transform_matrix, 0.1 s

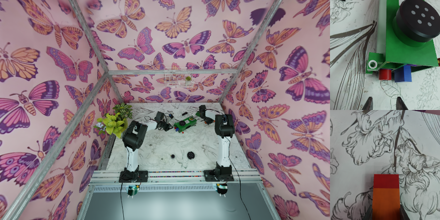R 472 -394 17, 17 -68 -71, -97 -25 1, 29. L 385 18 57, 21 -72 -66, -84 -48 26, 27. Camera -114 77 889, 65 0 -76, -1 -100 0
right matrix: 0.187 -0.967 0.171 0.472 -0.689 -0.253 -0.680 -0.394 0.701 0.009 -0.713 0.017; gripper: 0.029
left matrix: 0.505 -0.838 0.208 0.385 -0.503 -0.481 -0.718 0.018 0.702 0.257 -0.664 0.057; gripper: 0.027

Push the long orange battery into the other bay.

right matrix: 0.184 -0.967 0.174 0.474 -0.688 -0.253 -0.680 -0.393 0.702 0.005 -0.712 0.019; gripper: 0.000
left matrix: 0.506 -0.837 0.207 0.385 -0.503 -0.482 -0.718 0.018 0.700 0.259 -0.665 0.056
